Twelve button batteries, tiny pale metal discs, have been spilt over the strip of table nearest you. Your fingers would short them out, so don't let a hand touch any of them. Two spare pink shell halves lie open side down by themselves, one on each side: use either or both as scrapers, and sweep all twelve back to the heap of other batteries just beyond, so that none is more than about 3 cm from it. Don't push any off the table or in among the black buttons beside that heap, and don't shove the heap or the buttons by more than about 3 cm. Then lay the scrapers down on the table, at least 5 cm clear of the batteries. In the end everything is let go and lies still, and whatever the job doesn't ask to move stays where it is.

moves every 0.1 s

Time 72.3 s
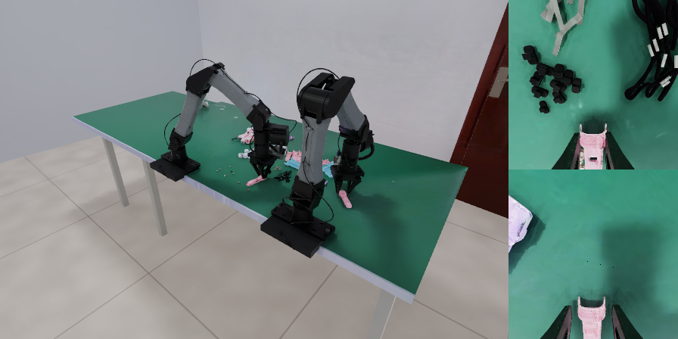C530 R578653467498600499600502504039 L506654499502600501563499423024

L488496524504503500490
L489498523504504499490
L491500519503511499490
L491499517503517499490
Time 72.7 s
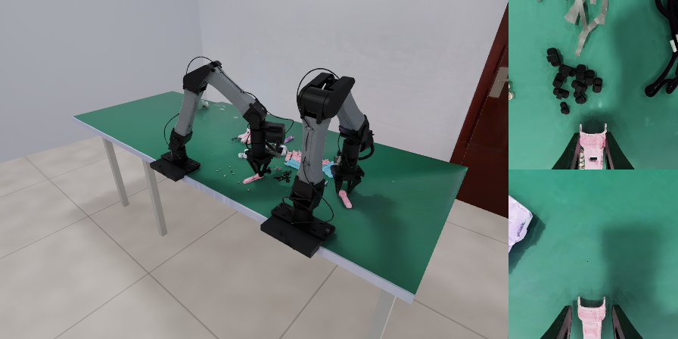C530 R578653467498600499600502504039 L504654502503600501557499418024

L491498517504522500490
L491498517505524500490
L492500517504526500490
L493500517504526499490
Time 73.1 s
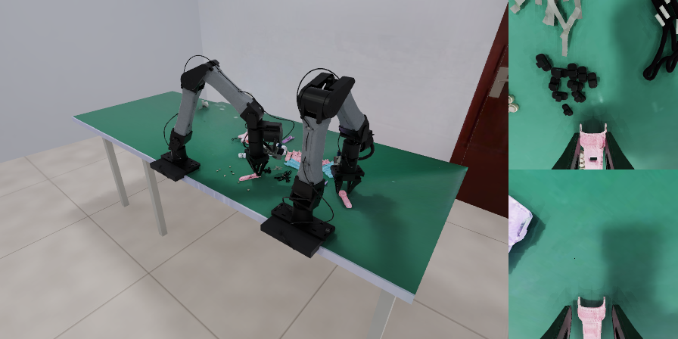C530 R578653467498600499600502504039 L502654503504600500536498407024

L493500519504526500490
L492499520505526500490
L493499520505526500490
L493498520505527500490
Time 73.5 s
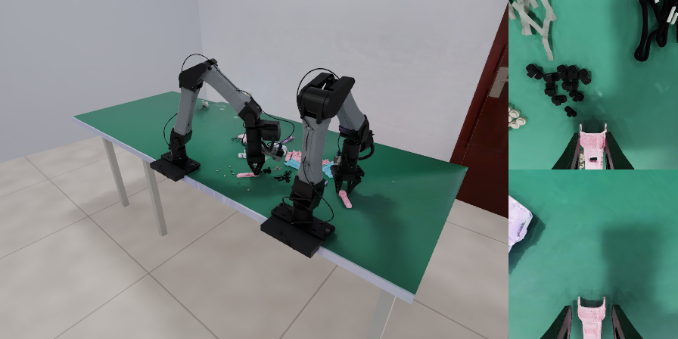C530 R578653467498600499600502504039 L500654505505600499509498400024

L495500519504527499490
L496502519504527499490
L496501519504526499490
L496501521505526500490
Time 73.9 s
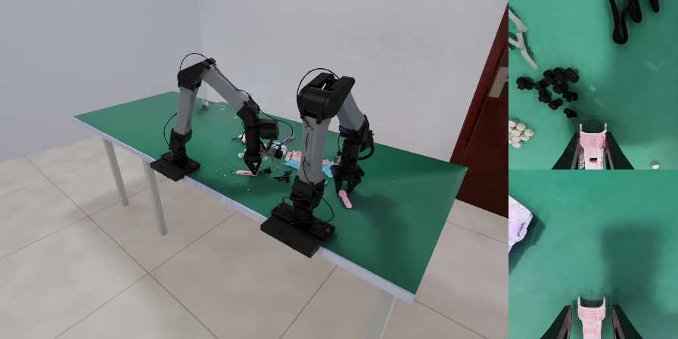C530 R578653467498600499600502504039 L499654507505600497482498402024

L497500521505524499490
L497499521505522499490
L498499521504519498490
L498499520504517498490
